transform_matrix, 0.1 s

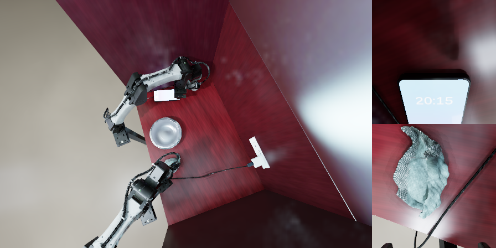R 181 -131 145, 24 6 -97, 30 -95 1, 66. L 423 296 65, -17 7 -98, -33 -94 -1, 93. Camera 309 -113 1025, 8 20 -98, 92 -38 0
right matrix: 0.924 0.297 0.239 0.181 0.291 -0.955 0.063 -0.131 0.247 0.011 -0.969 0.145; gripper: 0.066
left matrix: 0.928 -0.330 -0.175 0.423 -0.322 -0.944 0.073 0.296 -0.189 -0.011 -0.982 0.065; gripper: 0.093

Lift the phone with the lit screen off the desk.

right matrix: 0.924 0.299 0.240 0.181 0.292 -0.954 0.063 -0.131 0.248 0.012 -0.969 0.145
left matrix: 0.925 -0.321 -0.204 0.420 -0.313 -0.947 0.072 0.297 -0.216 -0.003 -0.976 0.054; gripper: 0.094
